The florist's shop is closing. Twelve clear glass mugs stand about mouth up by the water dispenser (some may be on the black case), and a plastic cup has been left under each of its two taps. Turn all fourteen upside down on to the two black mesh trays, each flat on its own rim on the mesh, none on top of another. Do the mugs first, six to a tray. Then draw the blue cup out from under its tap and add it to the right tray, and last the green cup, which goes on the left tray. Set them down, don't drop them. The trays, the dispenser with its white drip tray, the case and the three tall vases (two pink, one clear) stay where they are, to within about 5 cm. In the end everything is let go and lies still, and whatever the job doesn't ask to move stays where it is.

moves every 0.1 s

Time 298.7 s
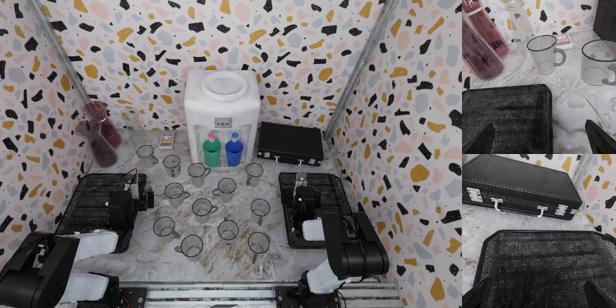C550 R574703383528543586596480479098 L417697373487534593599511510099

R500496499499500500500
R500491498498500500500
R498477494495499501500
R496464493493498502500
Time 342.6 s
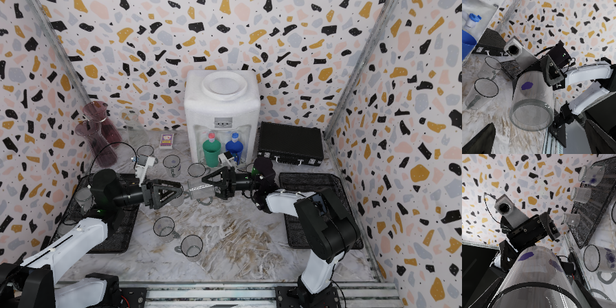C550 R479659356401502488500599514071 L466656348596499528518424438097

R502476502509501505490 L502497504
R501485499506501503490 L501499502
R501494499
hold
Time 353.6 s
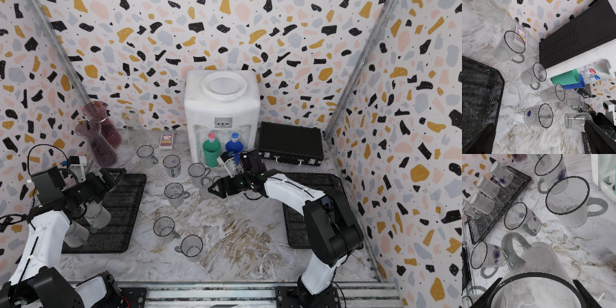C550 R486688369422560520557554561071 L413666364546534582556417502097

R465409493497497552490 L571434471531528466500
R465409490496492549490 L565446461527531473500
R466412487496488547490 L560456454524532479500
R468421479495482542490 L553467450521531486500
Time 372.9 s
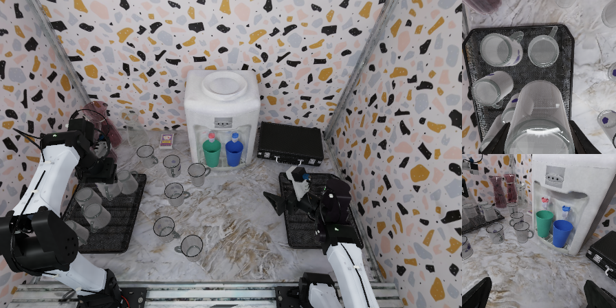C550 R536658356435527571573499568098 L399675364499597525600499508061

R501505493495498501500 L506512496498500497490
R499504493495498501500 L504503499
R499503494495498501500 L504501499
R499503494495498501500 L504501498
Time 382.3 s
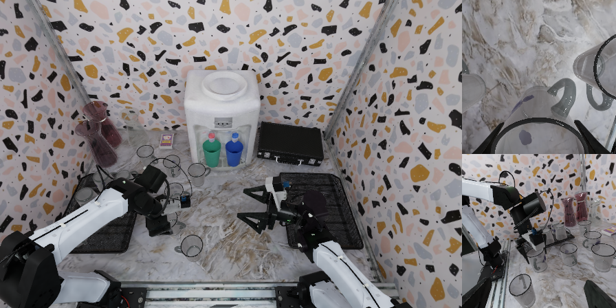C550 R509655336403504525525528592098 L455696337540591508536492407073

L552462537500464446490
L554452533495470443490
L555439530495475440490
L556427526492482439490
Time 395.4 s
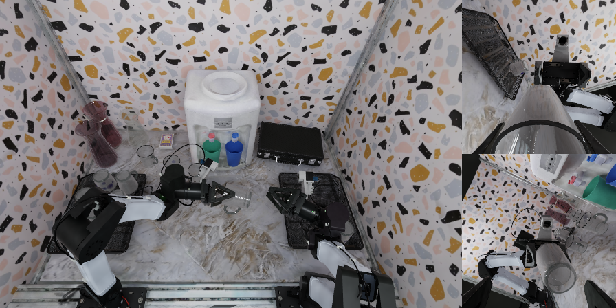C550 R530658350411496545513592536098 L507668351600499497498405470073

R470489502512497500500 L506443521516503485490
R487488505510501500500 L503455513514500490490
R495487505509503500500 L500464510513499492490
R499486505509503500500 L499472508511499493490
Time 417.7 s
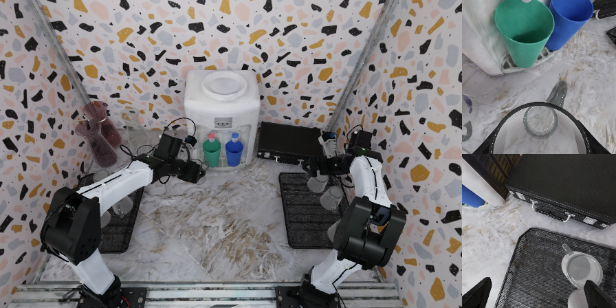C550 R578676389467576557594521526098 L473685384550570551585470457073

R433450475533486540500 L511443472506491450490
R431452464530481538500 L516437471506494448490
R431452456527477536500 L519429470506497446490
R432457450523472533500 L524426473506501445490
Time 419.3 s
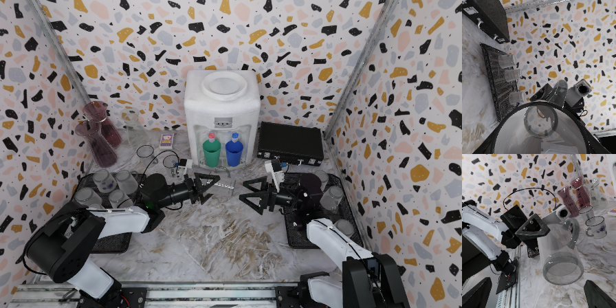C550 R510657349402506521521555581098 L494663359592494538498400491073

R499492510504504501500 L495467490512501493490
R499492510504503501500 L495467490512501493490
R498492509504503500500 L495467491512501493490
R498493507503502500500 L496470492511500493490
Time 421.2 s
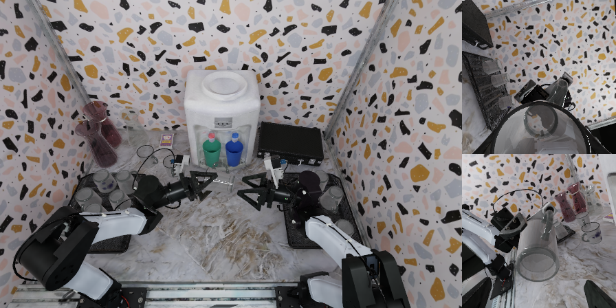C550 R509655351403505524523553582098 L493654356592484536491403480073

R474500512500504500500 L500502501
R473500514501505501500 L500502501
R479499512501504501500 L500502501
R484497508502503501500 L500502501
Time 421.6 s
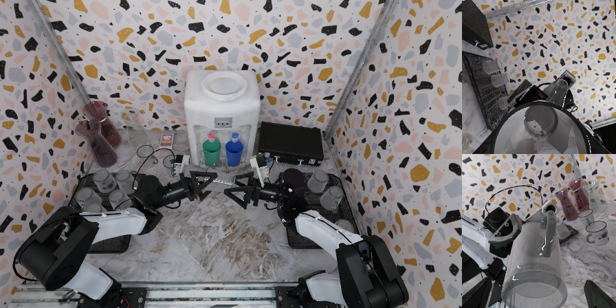C550 R499657353403507523523555580098 L493654356592484536491403480073

R492494505503502501485 L500502501
R496493502503501501485 L500502501
R499495502503501501460 L501502501
R500496502502501501461 L501502501
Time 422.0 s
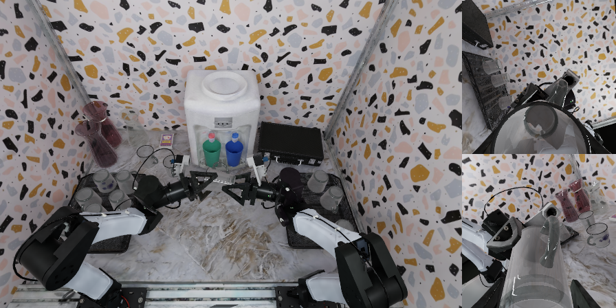C550 R497656354403506524523554581064 L493654356592484536491402480073

R500497502502501501476 L500502500
R500497502502501501486
R500497502502501501486
R500497502502501501486
R500497502 L500501500500501501526
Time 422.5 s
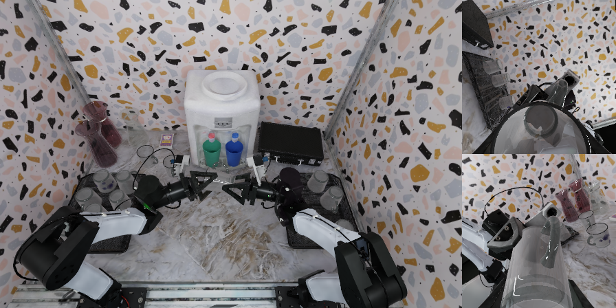C550 R497656354403506524523555581060 L493654357592484536491402480075

R501496501 L500501499500501501526
R510496496502499501490 L491502494500502501521
R520494488503496501490 L482504488
R543497488500502497490 L465513484498503508500
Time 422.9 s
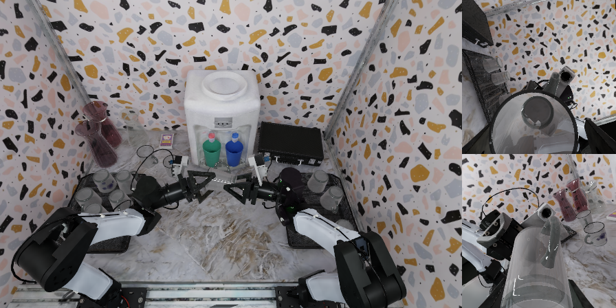C550 R500657355404507525525555580060 L490655355592484535491402480097

R562500489497509493490 L452521483496503514500
R570504498494520485490 L453525494494499523500
R568512504490527479490 L461534502491497530500
R566518508483529472490 L468540509487495536500
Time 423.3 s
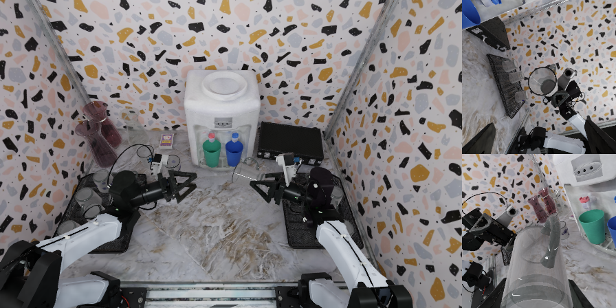C550 R522655358415519549551550570060 L475655355592499540508403479097

R569517509481529468490 L467541515486494539500
R577517505477527463490 L460545520485492546500
R582519499474525460490 L452550524484490551500
R584523490467520458490 L444554533482487558500
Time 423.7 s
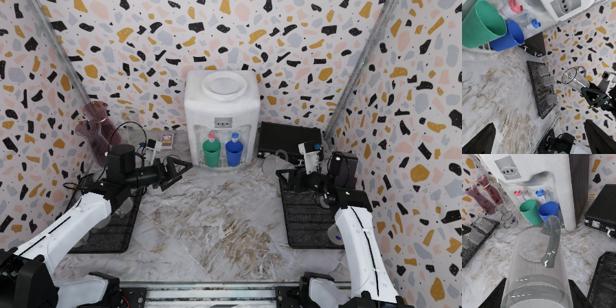C550 R547654367448554567585534540060 L467656367580534549545412487097

R585524481462516458490 L437560537480485563500
R583524469457509459490 L436560537479485564500
R581523461453505461490 L435556534479485564500
R572526454449498466490 L440552531480485563500
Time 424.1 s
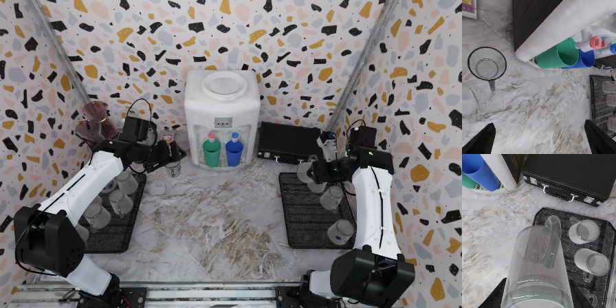C550 R576660368488588545598503519060 L453667387540574554585448509097

R566528450445494471490 L445547527481486562500
R549541456452493481490 L458554526483490550500
R535550464461493490490 L467561527486493539500
R513546469475495499490 L478559514487497523500
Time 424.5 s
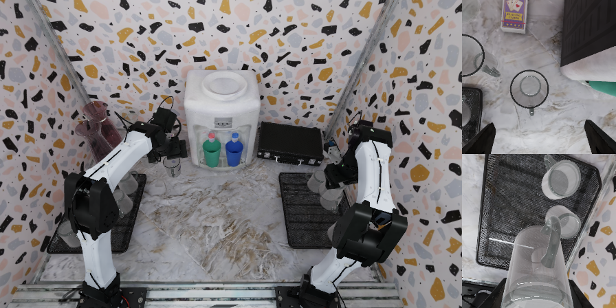C550 R592671363508599510596489524060 L448680401503588548597485520097

R499539476485499505490 L488550504489500511500
R493523482492500506490 L492527497493501505500
R493510487496501505490 L494512495496502503500
R494501488497501505490 L494510492495502504500
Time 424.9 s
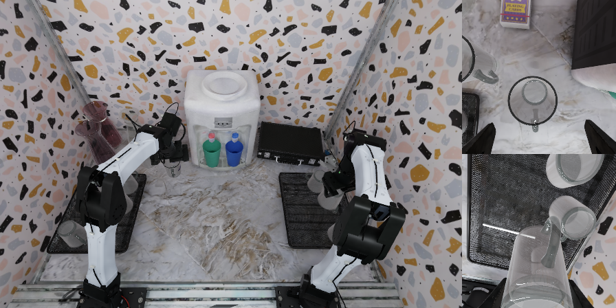C550 R593680360509600501596491527060 L447690404497590544597492522097

R493500486496501505490 L494512490494502504500
R492501484495501506490 L493512488493502504500
R492501483495501506490 L493512488493501504500
R493501484495501505490 L493512489493501504500
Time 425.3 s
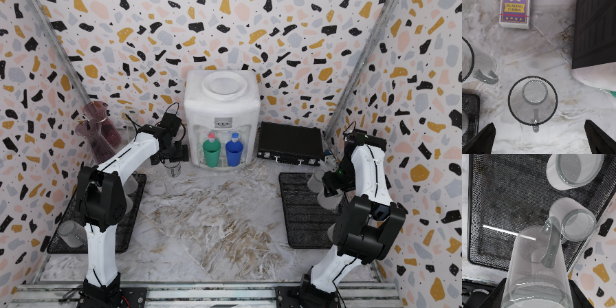C550 R593681360507600500596493527060 L446691404497590543598493521097

R494499486496501504490 L494511490494500503500
R495497490497501502490 L495509493495500503500
R497497494 L496507495497500502500
R498497497 L497503498
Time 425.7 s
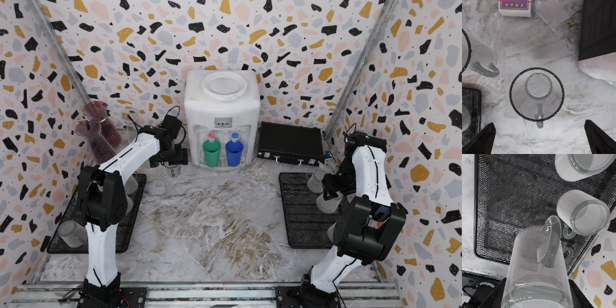C550 R592681357504600497596497527060 L446693401495592539598497520097

R500498499
L499498502
L499498502
L500498502
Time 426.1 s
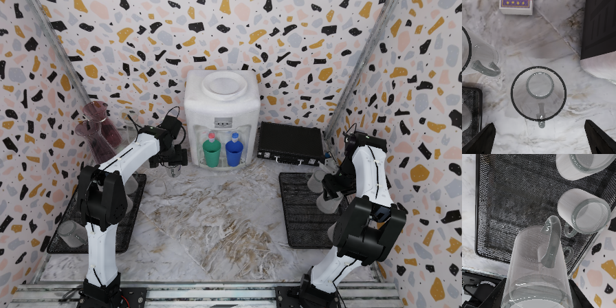C550 R592680356504600497596497527060 L445694401495592538598497520097

L500498502
L501498502
L501498502
L501498502
L501498502
L500498502
R502511503502500500490 L500505508
R503523505503500499490 L500513515
R503538505503500499490 L499524521502500499500
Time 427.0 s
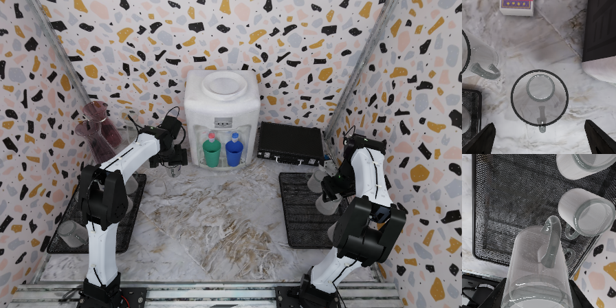C550 R591684356504600496596497527060 L445696403494592538598498521097

R504546507503499499490 L499531524
R505546509504500499490 L499528521
R506542510505500498490 L500525517
R505535510505500499490 L502519511
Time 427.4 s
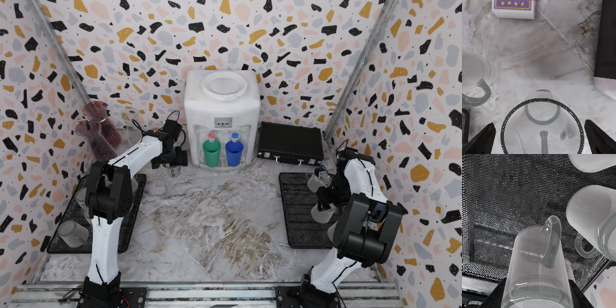C550 R591698355504600496596497526060 L443705408494592539598498521097

R504529508504499499490 L502515507
R503522507 L502512503499501499500
R502518505501499500490 L502510501
R502514504 L502508500
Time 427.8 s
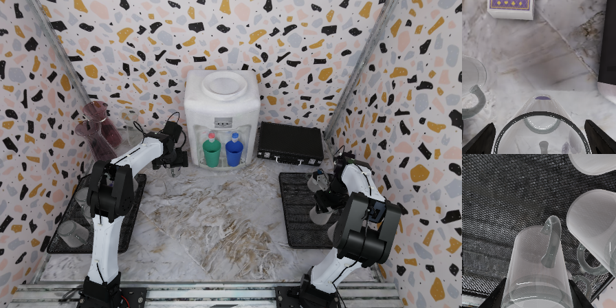C550 R592703356505600499596496526060 L443707409494592539598498521097

R501513502 L502504500
R500512500498499501520 L503502501500501499460
R500512499497500501520 L503502501500501499460
R500510499498500501515 L503502501500501499474
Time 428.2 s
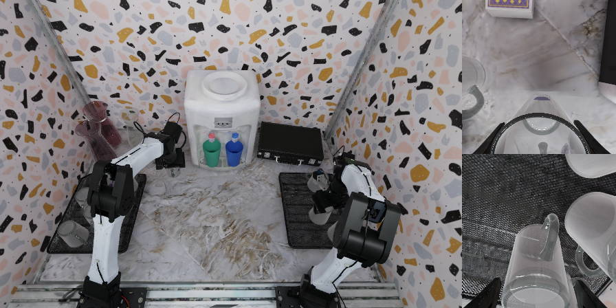C550 R592704356505600500596495526078 L443708409494592539598498521072

R500510499 L502502501500501499481
R500510499 L502502500500501499481
R500510499497499501500 L502502500500501499481
R499498496497499501500 L502487500501500499490
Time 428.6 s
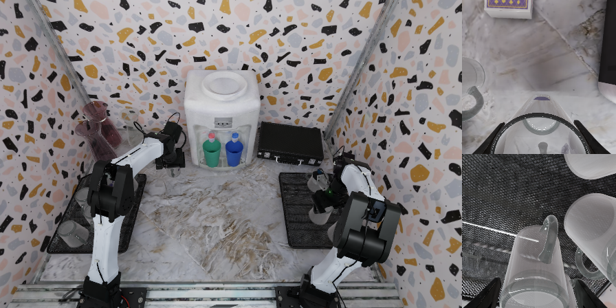C550 R592704357505600499596495526078 L443708410494592539598498520072

R498485494497499501500 L501472499502500499490
R496456494499501502521 L502450496502500497490
R496431495500502502521 L503430494503501496490
R491434518518513508511 L520421490507507481490
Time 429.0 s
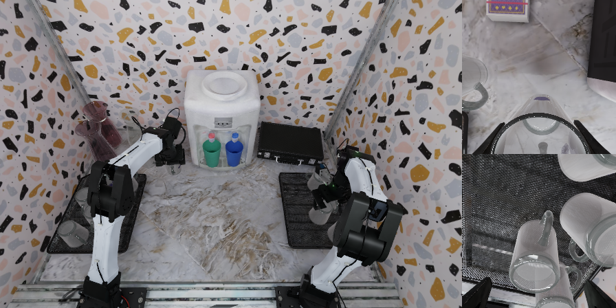C550 R593694359504600501597496525098 L445701409498592538598494519072

R485449536533523514500 L535420484509512468490
R476467541541528524500 L545428472511517458490
R472474549546528529500 L551435469512519453490
R466467546546524536500 L556444466513519453490
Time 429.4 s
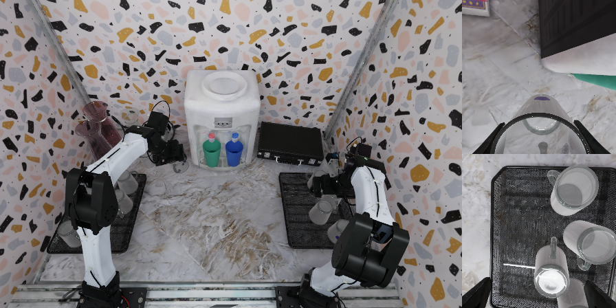C550 R585686367489593534599511499098 L454687400534585539591460508072

R461455544547520539500 L560446467514519452490
R453442534545513544500 L563443465515517453490
R446434524544507547500 L564436464515516452490
R439430509539498548500 L564428464516515453490
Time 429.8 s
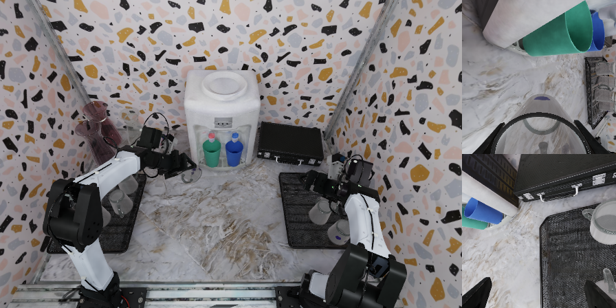C550 R572676373466564568585553493098 L467684387568564535569428497072

R435428498536491548500 L564423463517516454490
R432430486531482544500 L563424462516515456490
R431434475528476541500 L558427463514514458490
R437443464523472534500 L552429466514513460490
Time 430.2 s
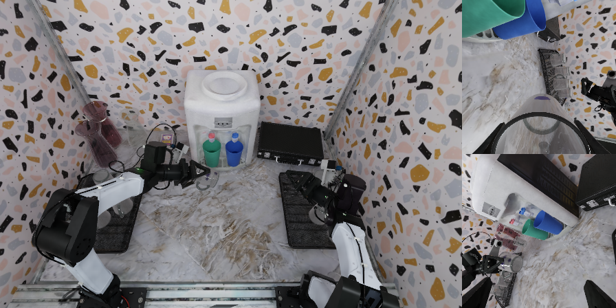C550 R552663368437525574552584516098 L483677376589534530539408489072

R442451455521469529500 L547429467514512462490
R448460449519469521500 L545427467514511463490
R451467445518469516500 L544428466514510463490
R452478461516477511500 L544438466511507469490
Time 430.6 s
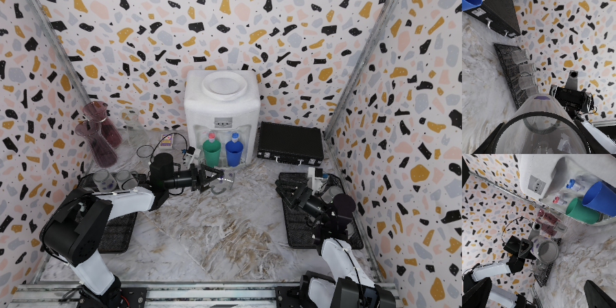C550 R537658355417500555522592533098 L498667367597505523509402482072

R454485478514486507500 L542447466509504474490
R460488491512491504500 L532453471508503482490
R472489501510497502500 L522458476509502487490
R487489505508502501500 L509466487508500491490
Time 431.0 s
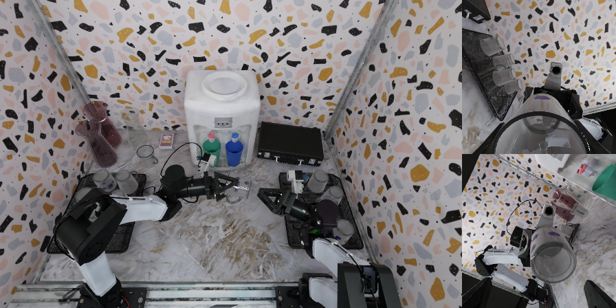C550 R524659350409495541513592538098 L509662357599494515497402480072

R495487505508503501500 L502471495507498493490
R500486504509504500500 L499471498506498493490
R500486503509503500500 L498471498506498493490
R499486502509502500500 L498471497506499493490
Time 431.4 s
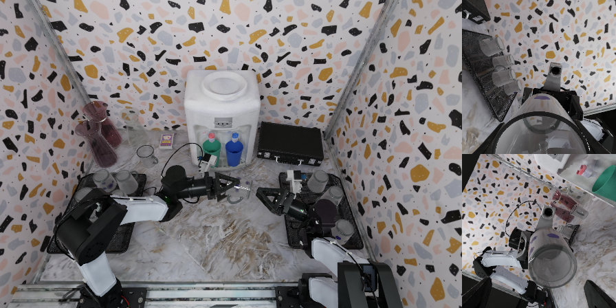C550 R523659350410495542513592538098 L510662357598493516497402480072

R499486502508502500500 L499472497506499493490
R499487501508502500500 L498472497506499493490
R500489501506501500500 L498475497506499494490
R500493500504501500500 L498479497505500495490
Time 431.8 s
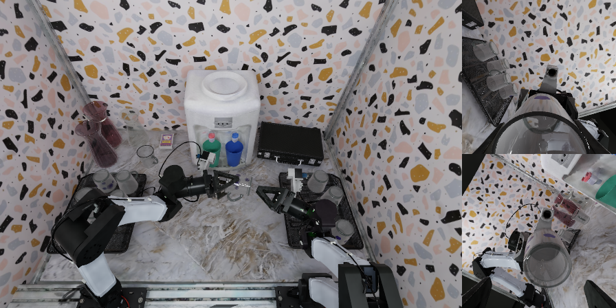C550 R523656351410493544514589543098 L509657357598488517492403476072

R500496500 L499488498503500497490
L501497499
L501503500
L501504501
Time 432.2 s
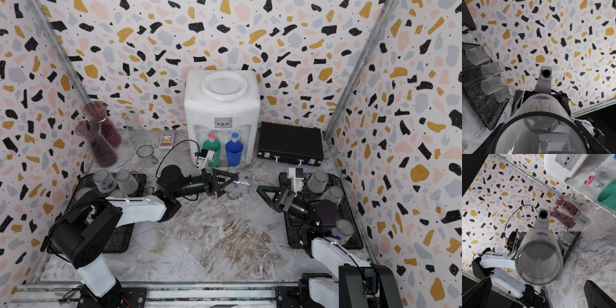C550 R523655351411492544514588545098 L509654356597485517490404474072

L501503501
L501503500
L501503501
L501503501
L501503501
L501503501
L501503501
L501503501
L501503501
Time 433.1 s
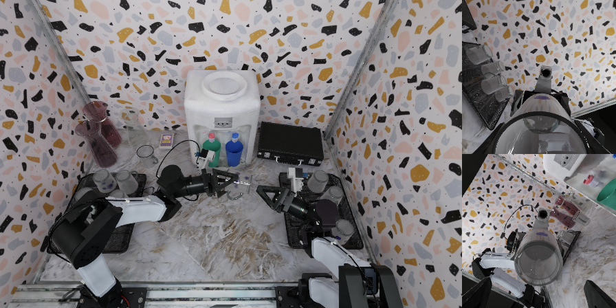C550 R523655351411492544514589544098 L509655356598486517490404474072

L501502501
hold
hold
R493500507501502500500
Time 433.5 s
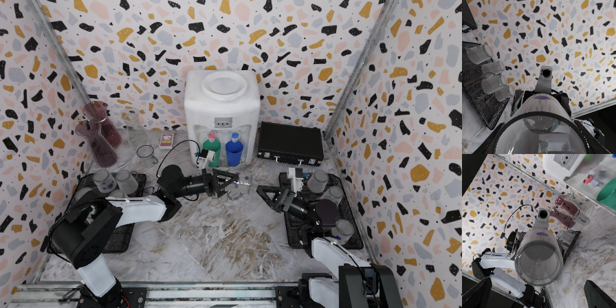C550 R523655351411492544514589544098 L509655356598486517490404474072

R486499514501504500500
R479499518500504500500
R478501522499505500500
R483503518499504500500
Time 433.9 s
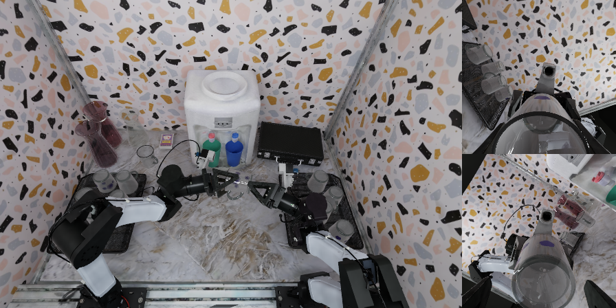C550 R515654354410491543513588545098 L509655356598486517490404474072

R487503514499503500500
R493503508499502500489
R496502504500501499489
R499503503500501499460
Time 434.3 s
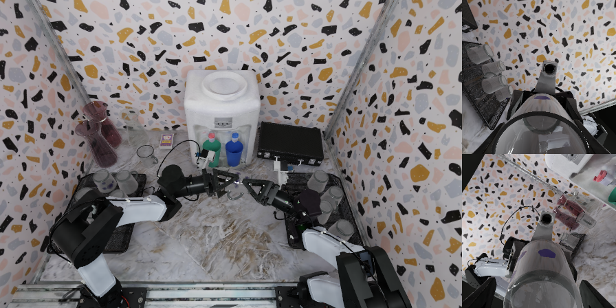C550 R512654356410492543513589544080 L509655356598486517491404475072

R500503503500501499461
R500503503500501500477
R500501500501500500484
R500501500501500500484
R500501500501500500484
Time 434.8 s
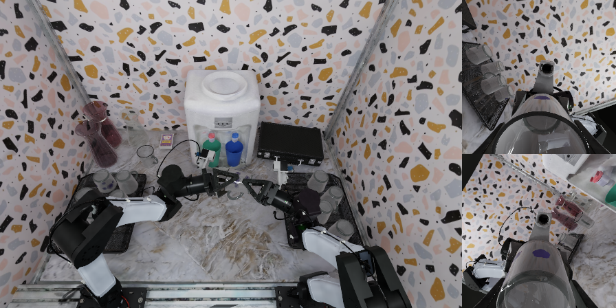C550 R512654356411492544514589543065 L509654356598486517490404474072

L499502500500500501526
L499502499500500501526
R506501494501498499490 L490503496500501501521
R513500486501496500490 L481504493500502501500
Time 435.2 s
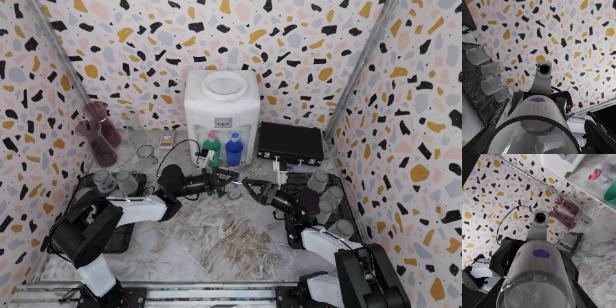C550 R512656356410493543514589543065 L509654357597485517490404474097

R526501491498500499490 L459509495498498503500
R535501497496504498490 L439512498497494505500
R541501525489516494490 L428518520492478512500
R543507549482526489490 L428526538488465520500
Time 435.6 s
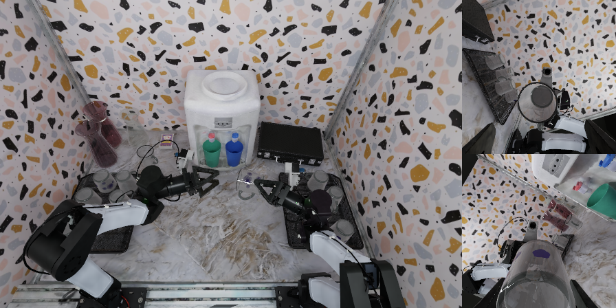C550 R523656359414499551521591537065 L491655360595490531498403476097

R545510564477531483490 L433533547484460527500
R551512570475534478490 L433543550481458533500
R558523563472532474490 L431548552478460537500
R562533556468530471490 L427547551478462540500
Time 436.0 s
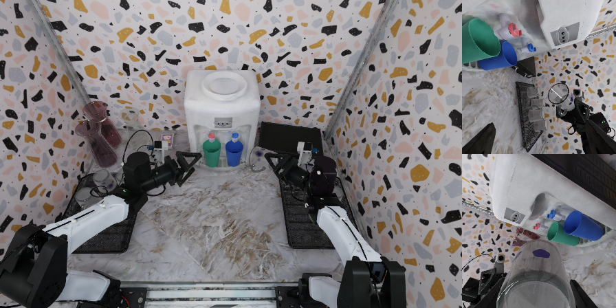C550 R536655383436525573546588510065 L473657377573517566529404492097

R565538545465527468490 L423546544477465543500
R565536536465523466490 L420547538476467545500
R564531524465518465490 L419553531472470548500
R563529515464515464490 L416556523469472550500
